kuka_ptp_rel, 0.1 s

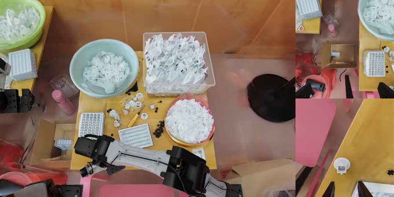R joints 72 124 99 -66 0 -44, 125 81 52, 0 -2 -100, 90 44 -1, 34. L joints 14 78 98 -85 6 11, 274 360 308, 45 0 -90, 2 -100 1, 95. Camera 8 -32 927, 40 -2 -92, 0 -100 2

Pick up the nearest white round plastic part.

R: PTP_REL {A1 0.22, A2 0.37, A3 -0.88, A4 1.18, A5 0.00, A6 0.22}
R: GRIP(32.8)
